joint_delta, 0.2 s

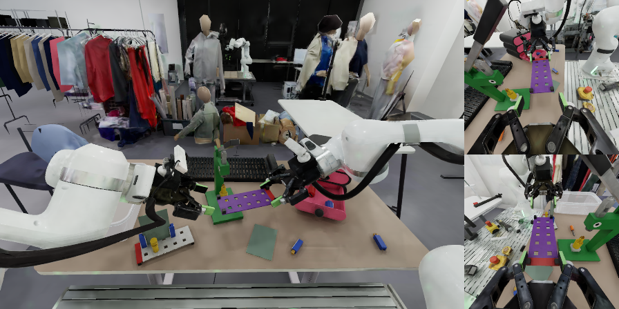R joints 96 -57 -79 -149 10 140 -92, 363 -115 167, -25 85 -47, 96 28 0, 71. L joints -65 -35 20 -161 -102 163 126, 315 55 192, 24 -85 -47, -96 -27 0, 84. Camera -118 11 589, 86 -3 -50, -2 -100 2

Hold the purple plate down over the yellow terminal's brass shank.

R500500500500500500500460 L498560491534424483563499
